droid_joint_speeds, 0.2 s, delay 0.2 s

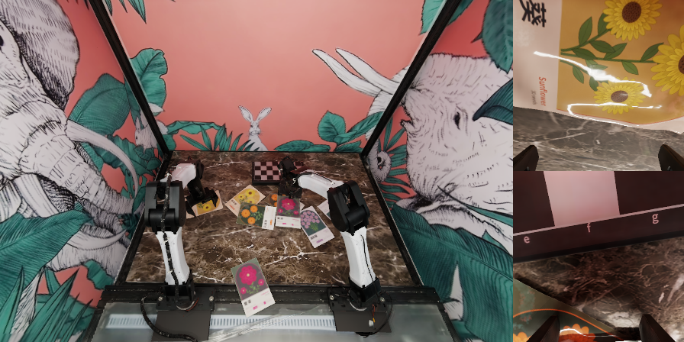R joints 28 130 97 -42 9 35, 451 -103 17, 31 -2 -95, -15 -99 -3, 62. L joints 0 120 89 -70 6 -31, 345 291 42, -19 -13 -97, 54 -84 0, 94. Camera -124 61 883, 64 0 -77, 0 -100 1

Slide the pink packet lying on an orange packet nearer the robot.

[0.07, -0.27, -0.47, 0.27, -0.09, 0.15, 0.34, 0.00, 0.00, 0.00, 0.00, 0.00, 0.00, 0.00]
